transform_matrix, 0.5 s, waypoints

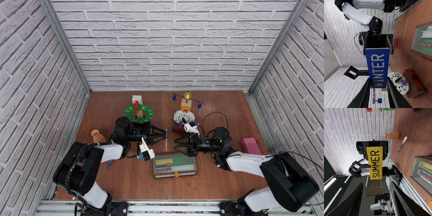R 225 -13 215, 1 100 -2, -2 -2 -100, 60. L 273 45 215, 0 -100 0, -1 0 -100, 33. Camera -108 50 896, 62 0 -79, 0 -100 0
right matrix: 1.000 -0.019 0.011 0.225 -0.011 -0.019 1.000 -0.013 -0.019 -1.000 -0.019 0.215; gripper: 0.060
left matrix: -1.000 -0.014 0.003 0.273 -0.003 0.000 -1.000 0.045 0.014 -1.000 0.000 0.215; gripper: 0.033

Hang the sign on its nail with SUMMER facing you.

right matrix: 1.000 -0.019 0.010 0.229 -0.010 -0.007 1.000 0.013 -0.019 -1.000 -0.007 0.215
left gripper: 0.028
